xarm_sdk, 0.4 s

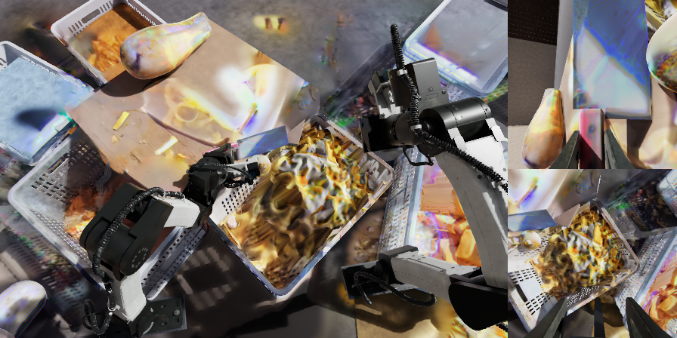R 280 -285 631, 46 2 -89, 3 -100 -1, 54. L 406 35 413, 84 -40 -37, -43 -6 -90, 24. Camera -11 2 1227, 39 -3 -92, -16 -99 -3
right.set_servo_cartesian([280.1, -284.7, 630.9, -179.6, -27.1, 1.6])
right.set_gripper_position(492)
left.set_servo_cartesian([406.5, 35.1, 413.2, -112.6, -12.9, -110.4])
left.set_gripper_position(215)

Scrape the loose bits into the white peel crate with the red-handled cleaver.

right.set_servo_cartesian([279.9, -284.7, 630.8, -179.6, -27.1, 1.6])
right.set_gripper_position(495)
left.set_servo_cartesian([349.7, 34.6, 401.6, -115.7, -12.3, -105.8])
left.set_gripper_position(0)
